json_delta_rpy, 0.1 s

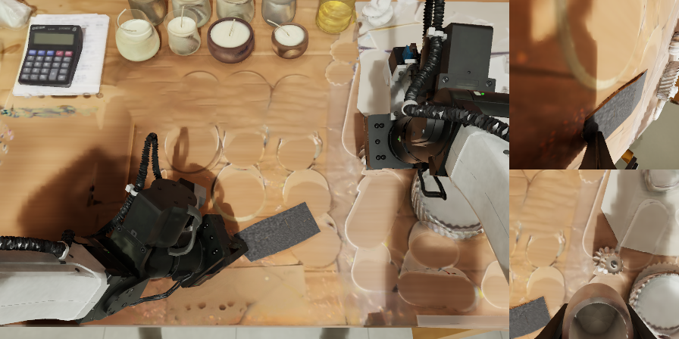R 337 -249 128, 47 1 -88, 5 -100 1, 49. L 222 -40 12, 27 -68 -68, 26 -63 73, 0. Camera 34 -65 626, 47 0 -88, 0 -100 0

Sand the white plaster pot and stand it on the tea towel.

{"right": {"position": {"x": 18.0, "y": -22.6, "z": -0.2}, "rotation": {"roll": 0.0, "pitch": 0.0, "yaw": -4.1}, "grip": 0.46}}
